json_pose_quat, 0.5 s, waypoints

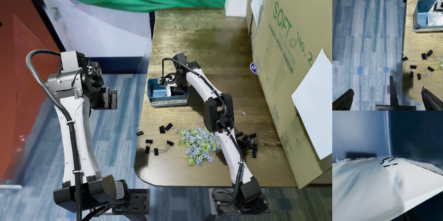R 565 1 51, 38 19 -90, 92 -1 39, 38. L 267 280 321, 48 3 -88, 3 -100 -2, 92. Camera -149 42 866, 57 2 -82, 0 -100 -2
{"right": {"position": [0.565, 0.001, 0.051], "rotation": [0.073, 0.680, 0.700, 0.207], "gripper": 0.038}, "left": {"position": [0.267, 0.280, 0.321], "rotation": [0.011, -0.969, -0.013, -0.246], "gripper": 0.092}}

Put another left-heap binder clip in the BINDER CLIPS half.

{"right": {"position": [0.550, 0.024, 0.170], "rotation": [0.082, 0.700, 0.647, 0.291], "gripper": 0.036}, "left": {"rotation": [0.011, -0.969, -0.013, -0.247]}}
